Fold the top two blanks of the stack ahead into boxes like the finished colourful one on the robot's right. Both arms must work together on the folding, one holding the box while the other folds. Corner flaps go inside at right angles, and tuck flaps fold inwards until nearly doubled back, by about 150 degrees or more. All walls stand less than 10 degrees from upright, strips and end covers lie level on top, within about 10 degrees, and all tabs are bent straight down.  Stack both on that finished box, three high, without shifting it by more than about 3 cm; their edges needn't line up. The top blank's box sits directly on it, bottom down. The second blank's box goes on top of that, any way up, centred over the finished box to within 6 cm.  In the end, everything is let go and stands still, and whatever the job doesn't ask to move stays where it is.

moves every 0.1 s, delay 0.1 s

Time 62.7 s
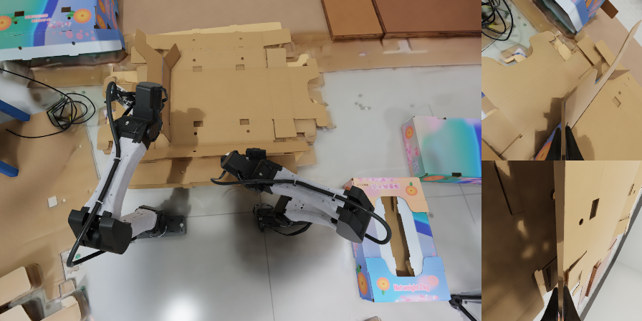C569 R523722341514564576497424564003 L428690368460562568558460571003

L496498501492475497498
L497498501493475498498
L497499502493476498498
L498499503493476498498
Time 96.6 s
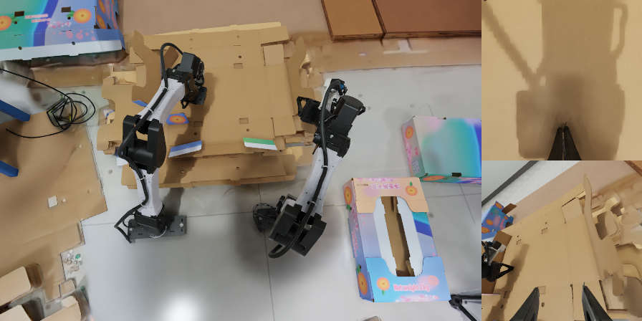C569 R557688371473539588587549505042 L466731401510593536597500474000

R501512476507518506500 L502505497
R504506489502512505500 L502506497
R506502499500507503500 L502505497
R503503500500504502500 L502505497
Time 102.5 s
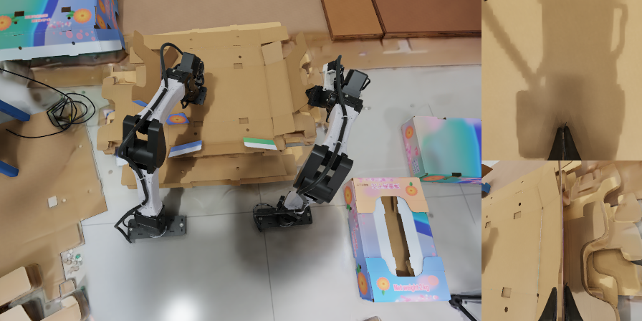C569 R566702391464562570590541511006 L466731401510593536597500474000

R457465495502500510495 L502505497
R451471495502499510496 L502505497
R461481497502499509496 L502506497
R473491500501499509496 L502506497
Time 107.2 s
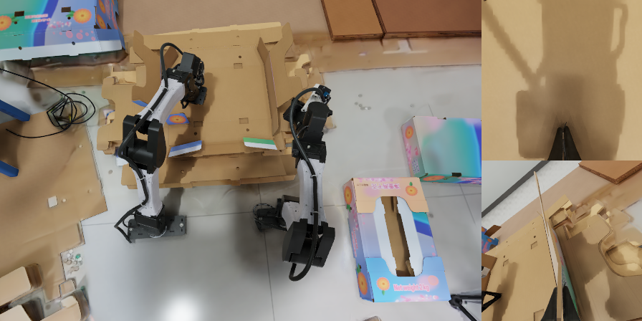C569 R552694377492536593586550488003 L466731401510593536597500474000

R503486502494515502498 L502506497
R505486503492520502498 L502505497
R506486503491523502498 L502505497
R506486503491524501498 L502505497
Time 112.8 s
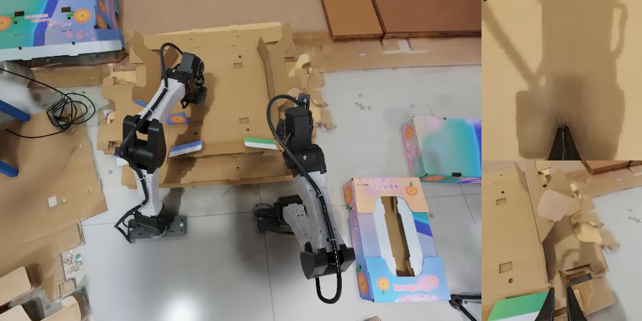C569 R550695356513560579599502483005 L466731401510593536596500474000

R503541491499471498500 L501505496
R484521497501475501500 L501506496
R477502502504480502500 L501506496
R485501501503488502500 L501505496
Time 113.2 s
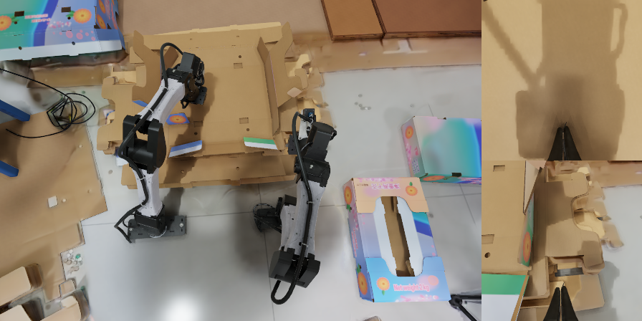C569 R556707352500563578600498502000 L466731401510593536596500474000

R491502500503493502500 L501505496
R493503500502496503500 L501506496
R495503500501498503500 L501505496
R497502500 L501506496
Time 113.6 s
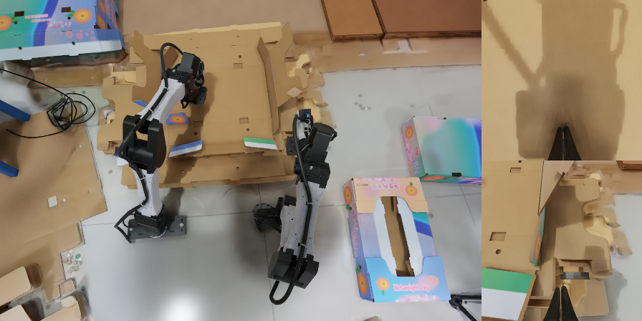C569 R553707353493561579600498510000 L466731401510593536596500474000

L501505496
L501506496
L501505496
L501506496
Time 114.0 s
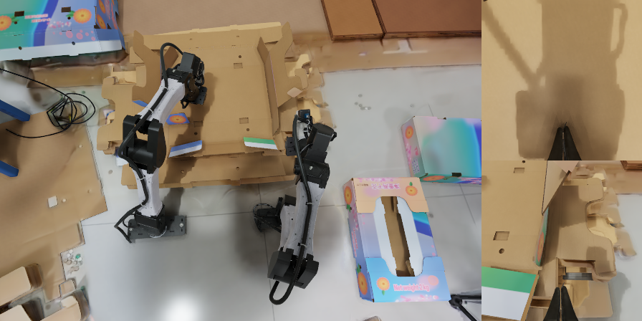C569 R552707353492561579599500511000 L466731401510593536596500474000

L501506496
R498510511 L501506496
R495519522 L501506496
R492529528 L501506496
R492535528495502500500 L501505496
R493534528495503500500 L501505496
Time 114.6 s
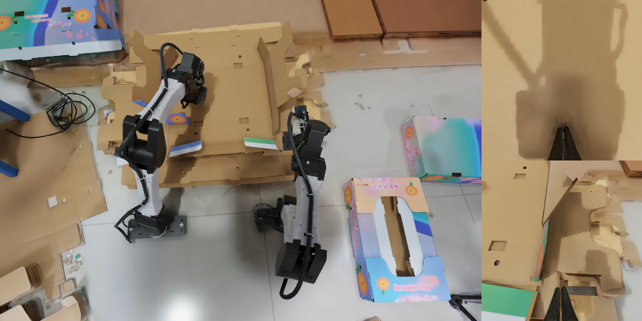C569 R550711361490558581599499512000 L466731401510593536596500474000

R494533528496503500500 L501506496
R486523513496503499500 L501505496
R477514497496503499500 L501505496
R471502494499503499500 L501506496
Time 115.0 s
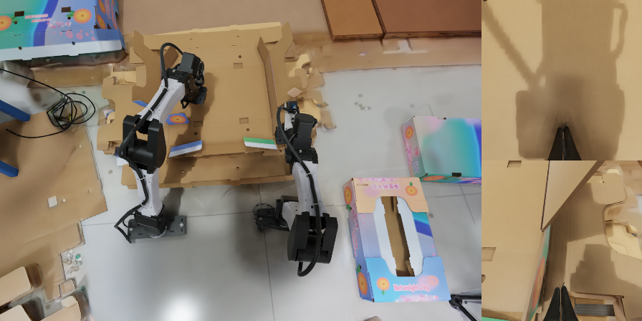C569 R545721368489561579599500513000 L466731401510593536596500474000

R472498497500505499500 L501506496
R474499503499506499500 L501506496
R477498510499506499500 L501505496
R481494521500507499500 L501505496
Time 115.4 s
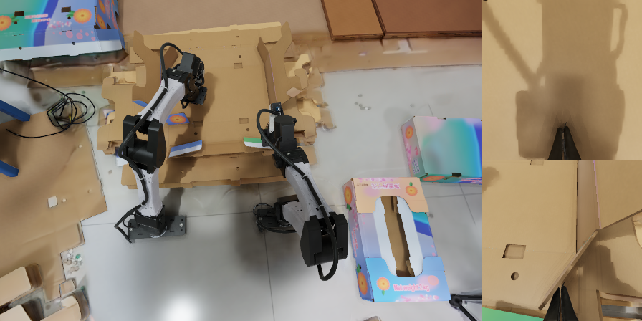C569 R533722367488562578599500516000 L466731401510593536596500474000

R482486530502506499500 L501505496
R486482536503505499500 L501505496
R489483538503504499500 L501506496
R493486528503503499500 L501505496
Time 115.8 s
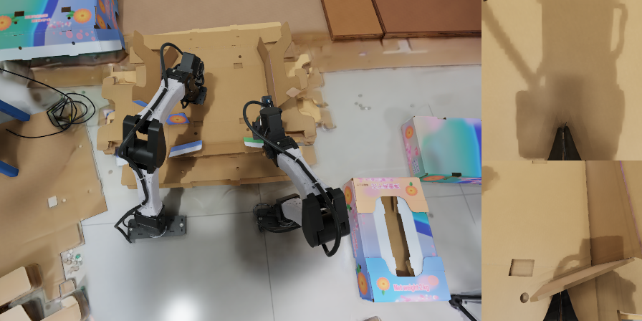C569 R527722375490564576599500512000 L466731401510593536596500474000

R496488516503502499500 L501505496
R499477492503502499500 L502482487
R500465476503501499500 L503457479
R501453465505501500500 L507442468504507504514
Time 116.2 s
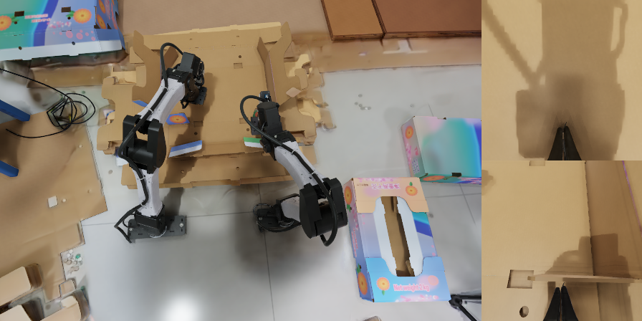C569 R526722375492566575599499511000 L465731398509594532597500474000

R502446464508502501500 L515426468516515505507
R497453492497499500500 L519423466523522507506
R492459520487497498500 L522425464527527508500
R484466542480493497500 L519440464526528510508
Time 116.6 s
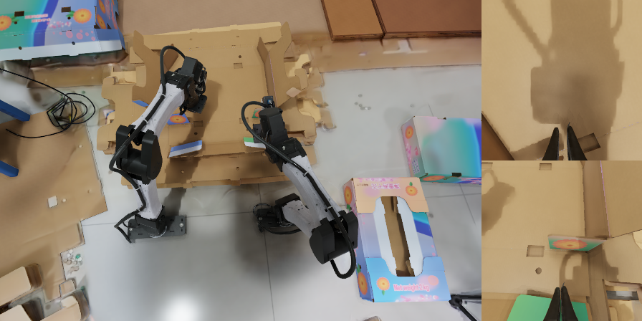C569 R527708365492568573599499512000 L466723386504594534592509462007

R482477545476490497500 L515453463523529512506
R483492552479490498500 L515457463522529513509
R484502560484490499500 L515457464523529512506
R489523559487492499500 L515455464524529512508
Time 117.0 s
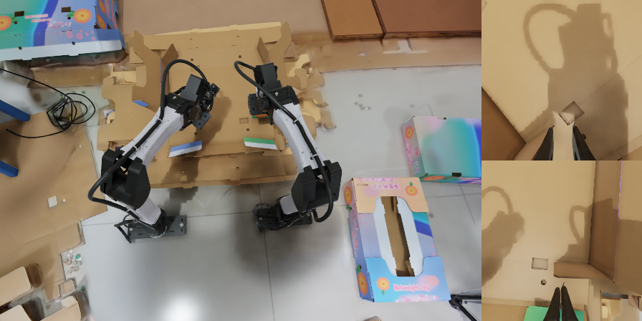C569 R523704381492587549598499517000 L470717374504588548575529440018

R492535556490494498500 L514455463523529511506
R495539553492495498500 L514456463523529511509
R496539554493496498500 L515458463523529511506
R497532540496497498500 L515461461523529511509
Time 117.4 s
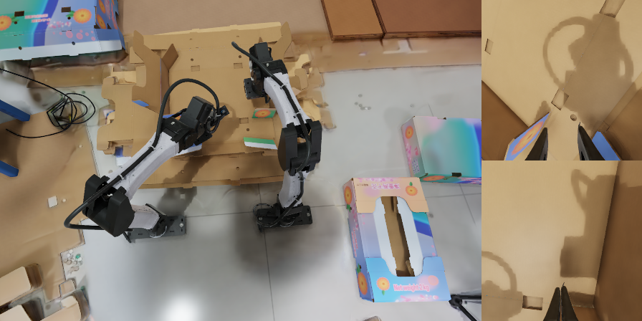C569 R520717400491592537598501521000 L474713362508580560548549428028

R498526523498497499500 L516464460523529511506
R497519513 L518476456522527510508
R498517512 L521487453521525509505
R499526508 L523508455516517505500
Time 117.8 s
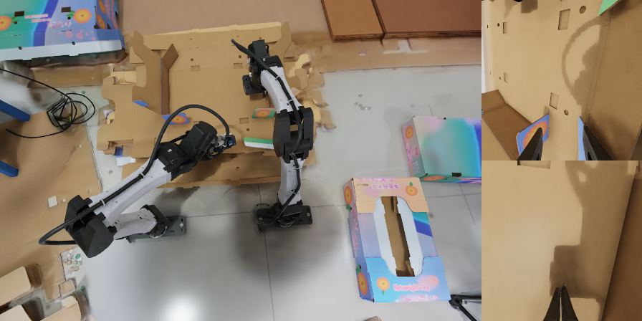C569 R520725408491593537598501522000 L479712348517571569516567427038

R500534504496498498500 L523522460511508500500
R500529501496498498500 L514510476508502497500
R501520499496499498500 L506493490506498493500
R501511500498499498500 L505479499505497490500
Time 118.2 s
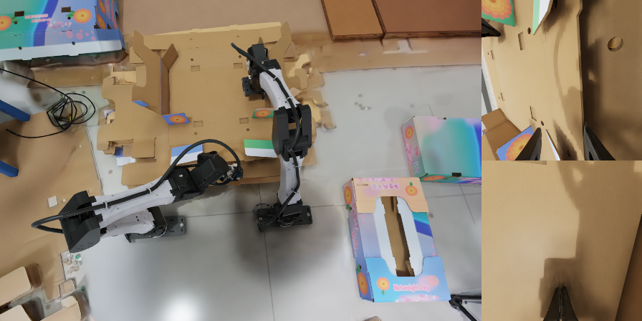C569 R520730410491593536598501522000 L485723336520568571497573431039

R501510500498499498500 L506477500504498490500
R500510500498499498500 L507478499504499490500
R500510500498499498500 L507478498503500490500
R501509500498499498500 L507479498503500491500
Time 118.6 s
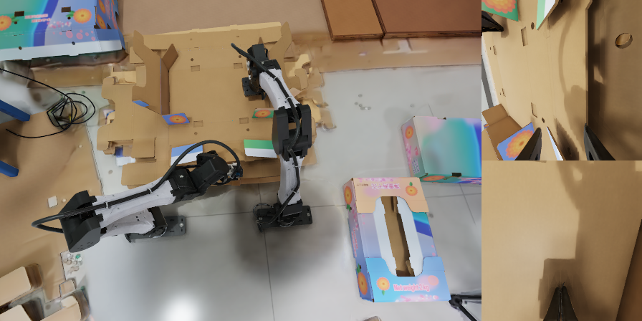C569 R520731410491593536598501522000 L485723336519566573500574433039

R500509500 L506483499503500493500
R500508500 L505488500502500495500
R500508500 L504491501501500497500
R500508500 L503492501
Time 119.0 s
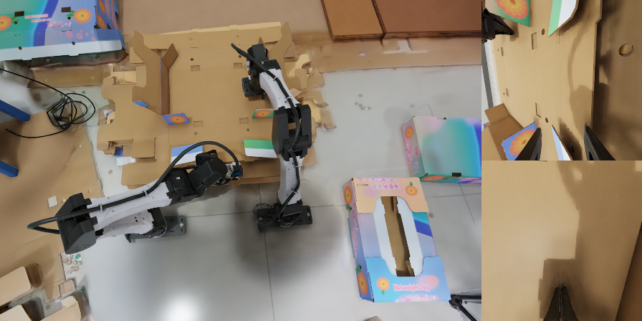C569 R520731410491593536597501523000 L486720336522563574505575434039

R500508500 L503495501
R500508500
R500508500
R500508500
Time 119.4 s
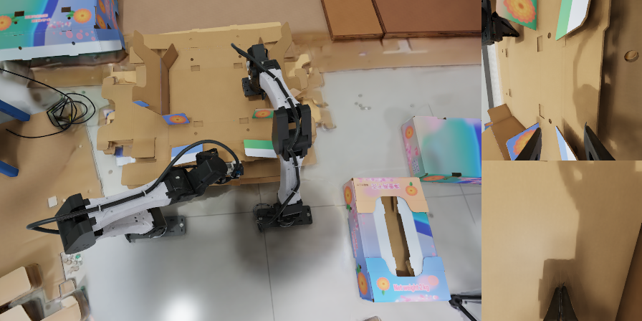C569 R520731410491593536597501523000 L486718336523562575506576435039

R500508500
R500508500
R500508500
R500508500
R500508500
R500508500
R500508500 L501513495506501501500
R500508500 L502524490512500501500
R500508500 L496538491515499505500
R500508500 L489543497515496508500
R500508500 L488533511511495509500
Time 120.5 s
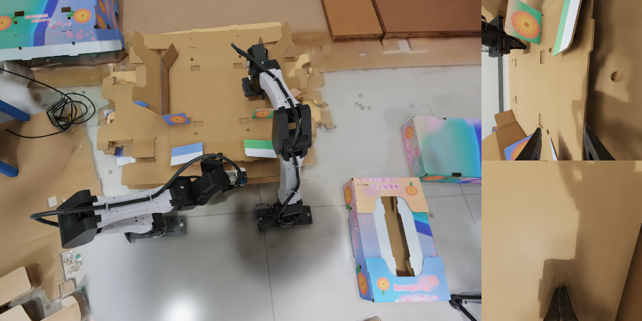C569 R520731410491593536597501523000 L492722334529551581509583445039

R500508500 L487524517506496510500
R500508500 L490516519503498508500
R500508500 L489515516501499508500
R500508500 L491517512499500508487
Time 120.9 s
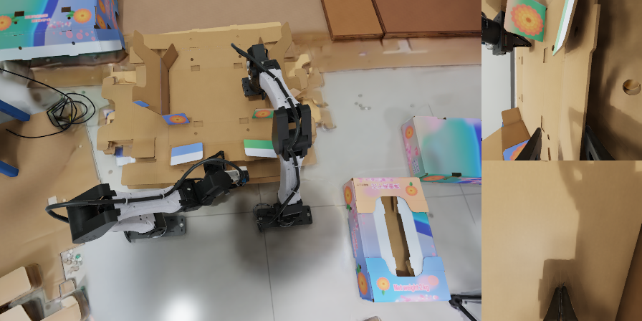C569 R520731410491593536597501523000 L492725339526544586510587452039

R500508500 L493516509498501507487
R500508500 L494514509498501505493
R500508500 L496511509499501504500
R500508500 L497511508499501504500
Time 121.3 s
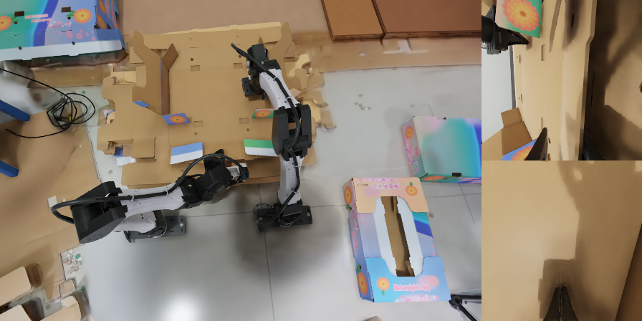C569 R520731410491593536597501523000 L491727342524545586507587452028

R500508500 L497510508499500504500
R500508500 L497508508499500503500
R500508500 L498506506499500502472
R500508500 L499504505499500501472
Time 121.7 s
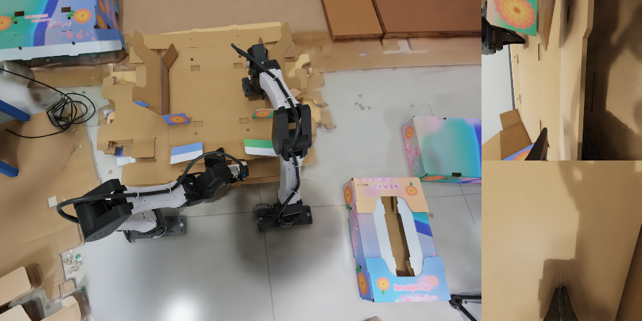C569 R520731410491593536597501523000 L491729344523546586505587451018

R500508500 L499503504500500501492
R500508500 L498503503
R500508500 L498504503
R500508500 L498504503
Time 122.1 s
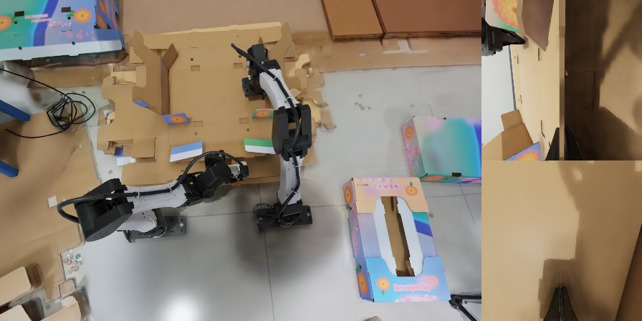C569 R519731410491593536597501523000 L491729344523546586503588452003

R500508500 L498503503
R500508500 L498503503
R500508500 L498503503
R500508500 L498503503
R500508499 L498503503
R500508499 L498503503
R500508499 L498503502
R500508499 L498503502
R500508499 L498503502
R500508499 L498503503
R500508499 L498503503
R500508499 L498503502
R500508499 L498503502
R500508499 L498503503
R500508499 L498503502
R500508499 L497494504492500499497
R500508499 L497485506485500498497
R500508499 L498475507490500498497
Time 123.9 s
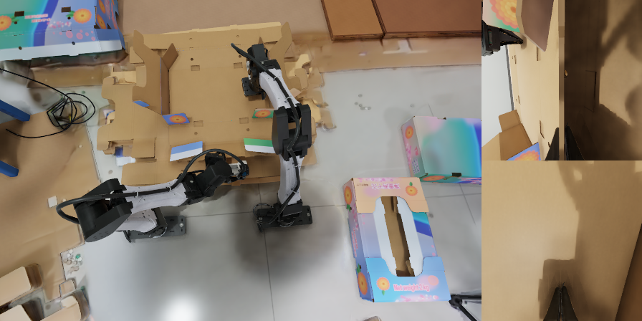C569 R520731410491593536597501523000 L491728345523551583503585447003

R500508499 L498469508499500498497
R500508499 L497464512504500499497
R500508499 L497458518505500499497
R500508499 L496454524502500499497
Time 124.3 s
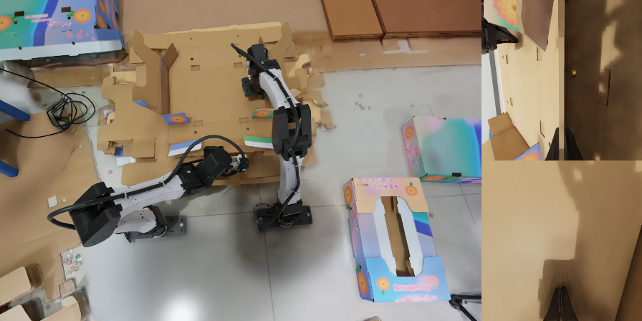C569 R519731410491593536597501523000 L491723346524559577504579438003

R500508498 L496453529499499499498
R500508497 L496458529495499498498
R500507497 L496470527492499498498
R500507497 L497482521487499498497
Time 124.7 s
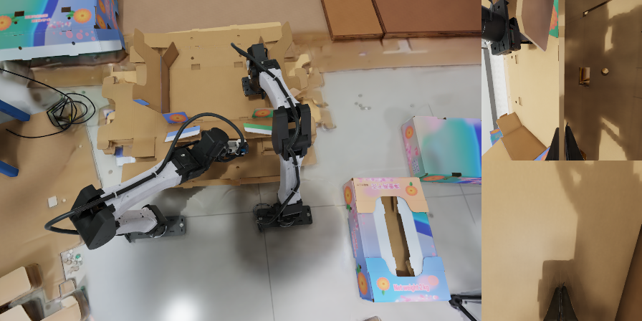C569 R520731411491593537597500523000 L490711353524564573504575434003

R500507497 L497486519485499497497
R500507497 L497487518485499497497
R500507497 L497488518485499497497
R500507497 L497489520484499497497
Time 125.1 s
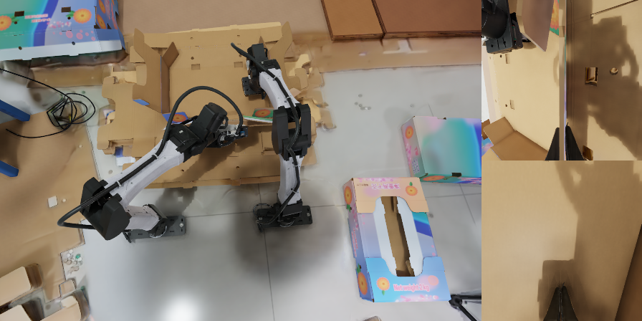C569 R520731411491593537597500523000 L490706359525576560506561421003

R500507497 L496489521483499497497
R500507497 L496490523482499497497
R500507496 L496490522483499497497
R500507497 L497493516489499498497
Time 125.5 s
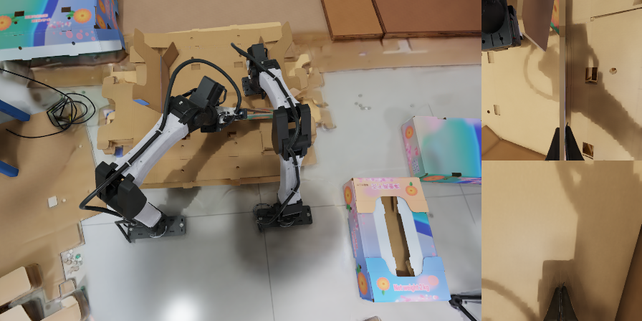C569 R520731411491593537597500523000 L489703365527587542507542410003

R500507497 L497495515492499498497
R500507496 L496497513492499498497
R500507497 L496497514493499499497
R500507496 L496498510496499499497
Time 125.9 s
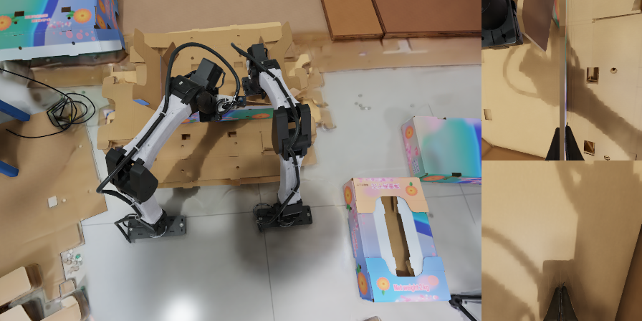C569 R520731411491593537597500523000 L489701370528591532507531405003

R500507497 L496498509496499499497
R500508497 L496499508495499499497
R500507497 L496498510494499499497
R500507496 L496498510494499499497
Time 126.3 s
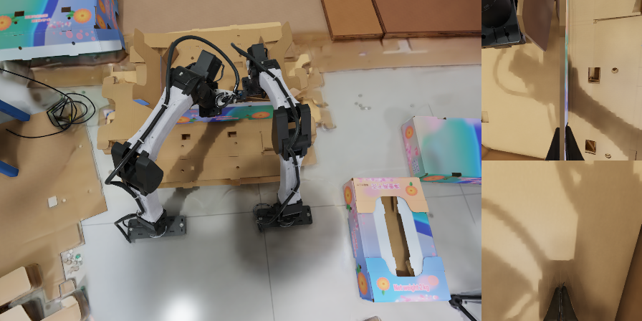C569 R520731411491593537597500523000 L489701372528592527508526404003

R500507496 L496498510495499499497
R500508496 L496499507
R500507497 L496499504
R500507496 L497499502
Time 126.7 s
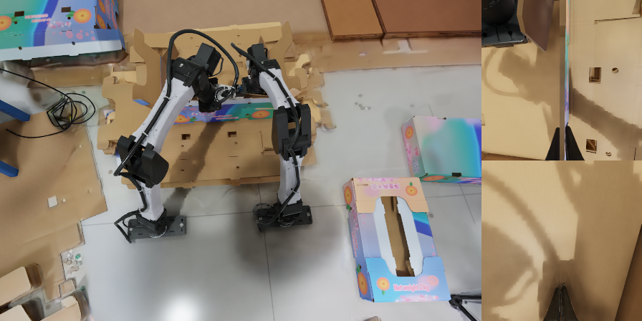C569 R520731411491593537597500523000 L489700375529593523508521403003

R500507497 L497499502
R500507497 L497499502
R500507497 L497499501
R500507497 L497500501
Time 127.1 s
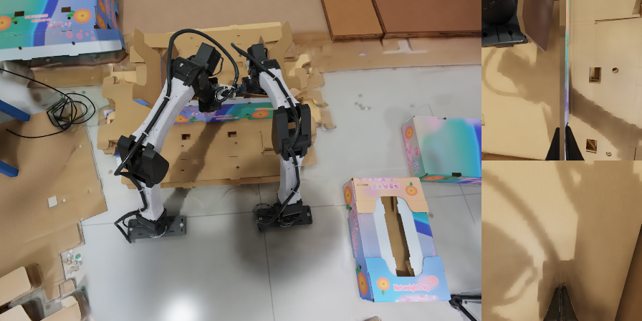C569 R520731411491593537597500523000 L489700375529593522508521403003

R500508496 L497500501
R500507497 L497500501
R500507496 L497499501
R500507497 L497500501
R500508496 L497500501
R500508497 L498500501
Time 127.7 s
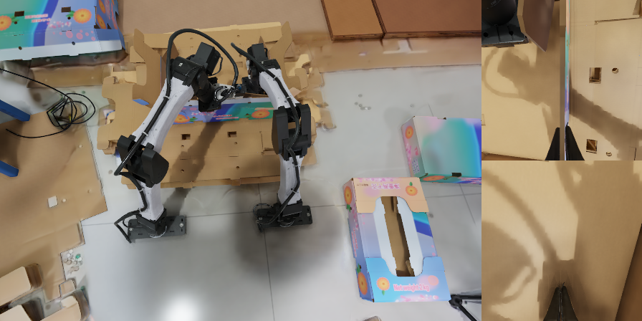C569 R520731411491593537597500523000 L488700375529593522508521403003

R500508496 L498500501
R500508496 L498500500
R500508496 L498500500
R500508496 L498500500
R500508496 L498500500
R500508496
R500508496 L498500500
R500508497
R501508497
R500482494
R500456491
R499430489502500501500
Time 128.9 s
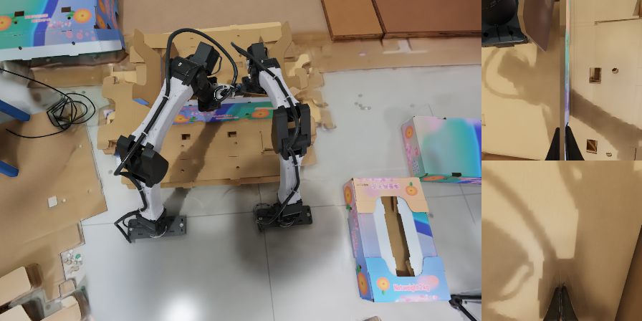C569 R520731409492594532597500523000 L488700375530593522508521402003

R498407496513500504500 L502501499
R498395493521500505500 L505501497
R498389483525500506500 L505501497
R499380476529501507500 L505501497
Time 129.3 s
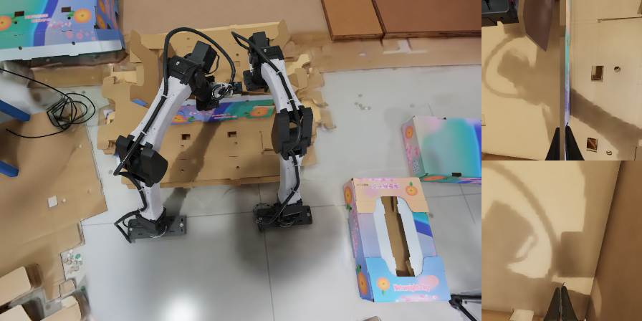C569 R521716406492595532597500523000 L487700376530593522510520403003

R499378470531501508500 L504501497
R511393458528504506500 L503501498
R522410449524507505500 L502501499
R537438441517512504500 L505496491497494500497
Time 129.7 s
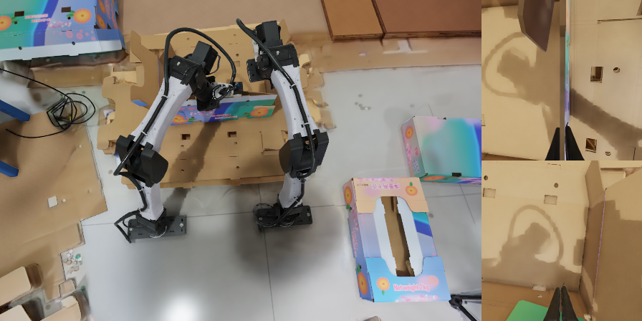C569 R522687398488583554597499523000 L487700376530593522511520403003

R547457438513516503500 L509490484494487500497
R556470436511519502500 L510488481491482498497
R557475436510519502500 L511490484490479496497
R556476435510519501500 L510495489487479493497
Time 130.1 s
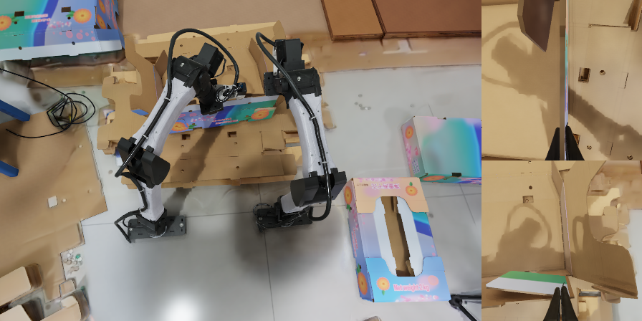C569 R536680380495579561600499509000 L489697369526595519521514403003

R555478434510519501500 L509499491485479491497
R553481432509518501500 L509501495484479490497
R552483432508517500500 L509500496483479489497
R529485453508509500500 L509500497483480488497
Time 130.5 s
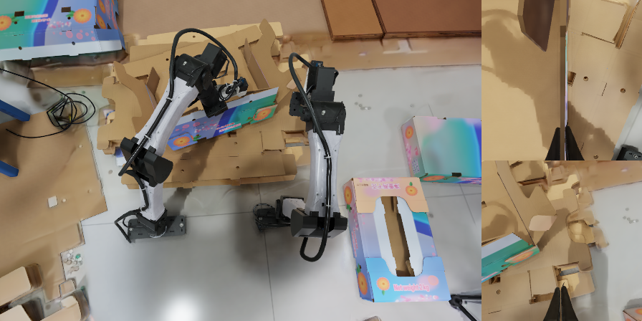C569 R557677361511576564599499484000 L491696365528595511540499408003

R507487474507501500500 L508500498483480487497
R494490488505497501500 L507501501482482485497
R494491490504498501500 L505502504481483483497
R495491490505499500500 L504503505480485482497
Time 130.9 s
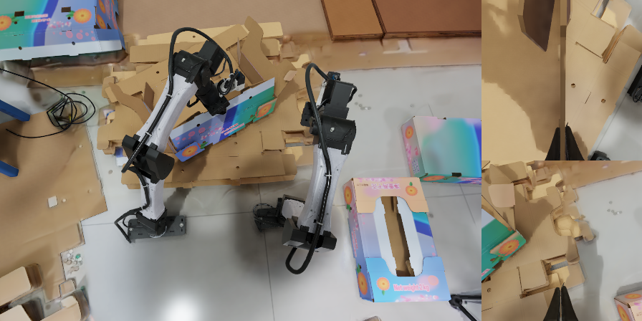C569 R563676354515575565598499479000 L493696365537593504554482418003

R496490489505499500500 L504504505479486482497
R496490490505499500500 L505504504479486481497
R497492493503499500500 L505504504478486481497
R499497497 L504505503477487480497
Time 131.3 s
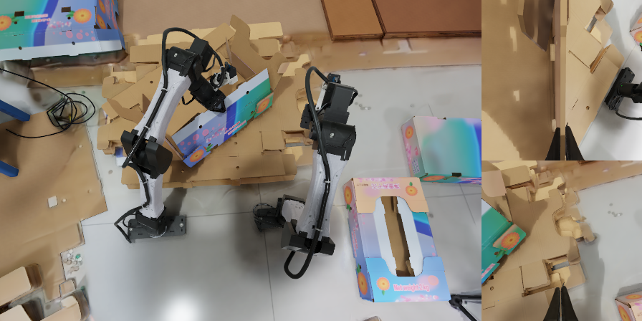C569 R562674352514572567598500480000 L493696366551586495560461430003

L504508505477488479497
R500498501 L504511506477490478497
L504510507477491477497
L504509508478491476497
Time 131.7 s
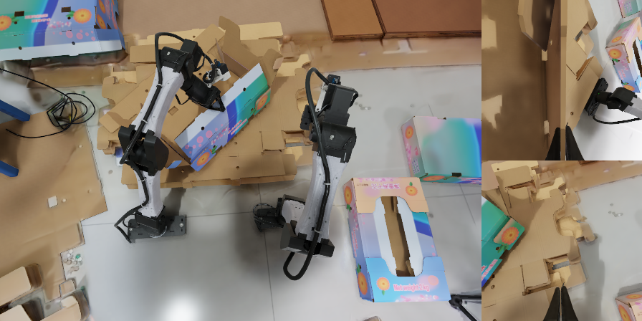C569 R561674351513572568598500480000 L493698368566574487557440445003

R500498500 L503507509478491476497
R500498500 L502506509479491475497
R500498500 L503506509480492474497
R500498500 L503505509480492474497
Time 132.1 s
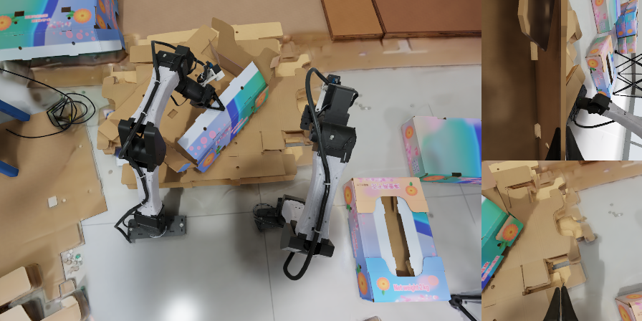C569 R561674351513572568598500480000 L493701371580558482548422460003

R501498500 L502503509481492474497
R501498500 L503485510490492486497
L503467510497491498497
L502468508499492501497
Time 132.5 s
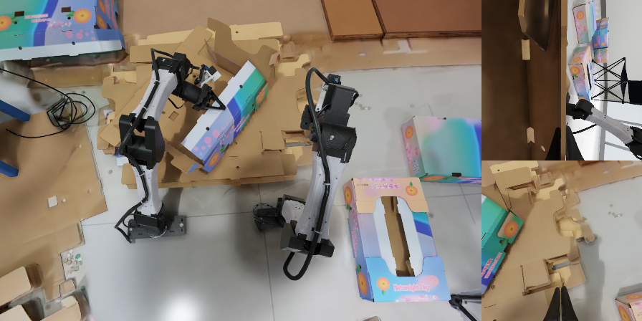C569 R561673351513572568598500480000 L494703373588543481538412472003

L501473504501495499497
L502480499500497497497
L502482499501499496497
L502482498501499495497
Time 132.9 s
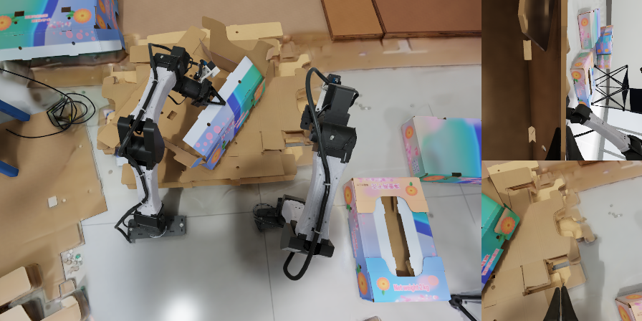C569 R561673351513572568598500480000 L494700375587547485543413475003

L501481498502499495497
L501482498502499495497
L502485498502500495497
L502489499501500496497
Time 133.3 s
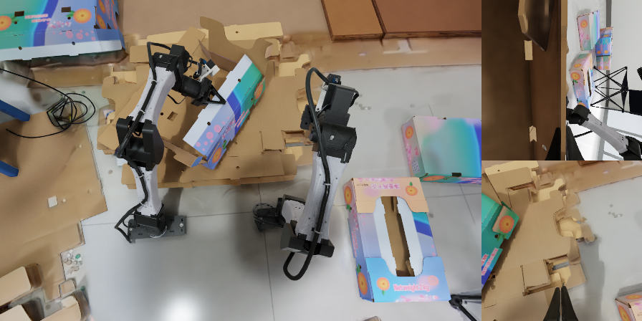C569 R561673351513572568598500480000 L494697375587547487543413475003

L501494500501501496497
L501496500501501497497
L501497500
hold
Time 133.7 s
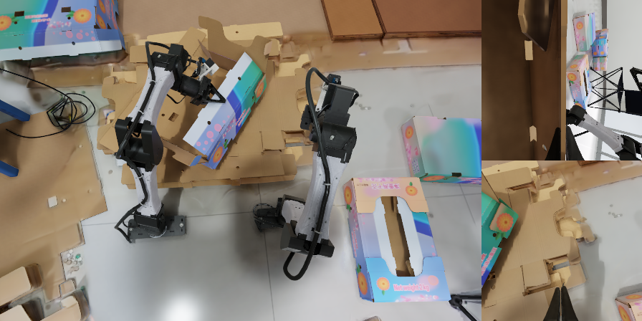C569 R561673351513572568598500480000 L494696375589544487540412476003

hold
hold
hold
hold
